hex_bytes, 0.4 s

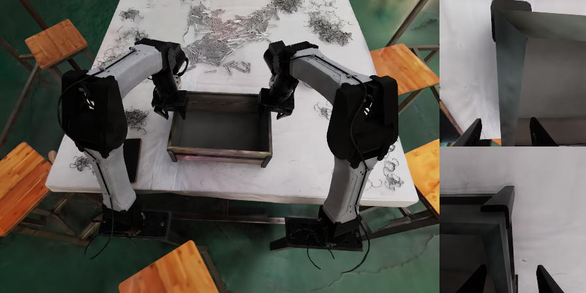R 147 636 434, -11 99 -1, 99 11 -13, 58. L -171 635 436, 0 99 -11, 100 -1 -6, 56. Camera 728, -3 89 45, 100 3 0

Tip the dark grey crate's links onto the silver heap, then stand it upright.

6B28F641A8019A07EA00068C7144737EA9977F8000
